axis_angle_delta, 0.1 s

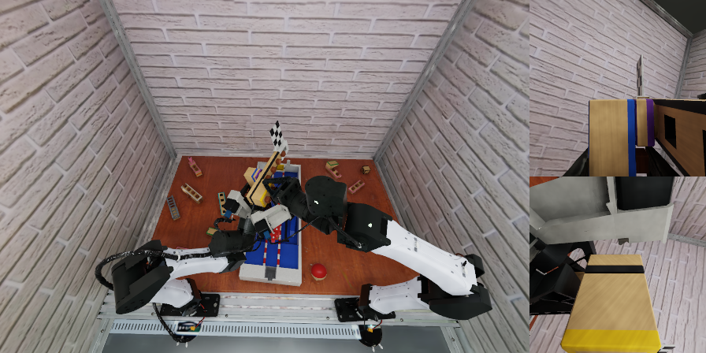R 215 43 438, 67 70 -27, 6 31 95, 31. L 260 74 391, 81 -20 54, -42 -85 32, 43. Camera -118 50 890, 63 1 -78, 2 -100 1

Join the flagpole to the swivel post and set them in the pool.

right position: -0.3 0.1 0.2; rotation: 0.22 0.01 0.98 0.6; gripper: 0.0
left position: 0.2 -0.2 -0.4; rotation: 0.80 0.57 0.19 1.3; gripper: 5.3
